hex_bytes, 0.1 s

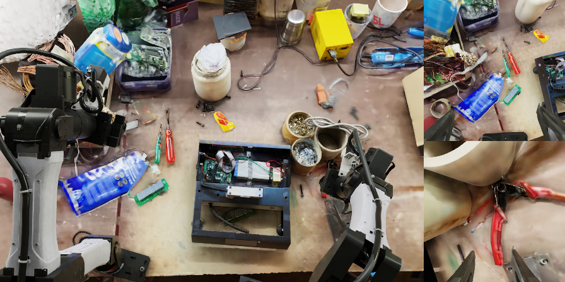R 327 975 253, -9 94 33, 94 19 -28, 39. L -239 711 322, 14 89 44, 96 -1 -27, 92. Camera 1019, 0 93 36, 100 0 0

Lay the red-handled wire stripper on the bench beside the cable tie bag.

80B7F6823800800800964800800800800800800000
